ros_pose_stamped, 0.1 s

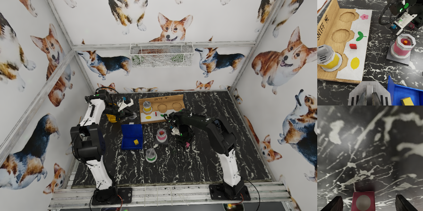R 275 -121 17, -21 -23 -95, 73 -68 1, 62. L 397 216 187, 17 -79 -59, -98 -21 -1, 8. Camera -119 58 878, 64 -1 -77, -3 -100 -1
right_pose: {position: {x: 0.2753, y: -0.1214, z: 0.0171}, orientation: {x: 0.906, y: 0.392, z: -0.143, w: 0.067}}
right_gripper: {position: 0.0619}
left_pose: {position: {x: 0.3975, y: 0.2163, z: 0.1866}, orientation: {x: 0.693, y: -0.562, z: 0.354, w: 0.281}}
left_gripper: {position: 0.0078}

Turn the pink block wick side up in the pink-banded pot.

right_pose: {position: {x: 0.2708, y: -0.1167, z: 0.0194}, orientation: {x: 0.912, y: 0.379, z: -0.147, w: 0.061}}
right_gripper: {position: 0.0622}
left_gripper: {position: 0.0000}
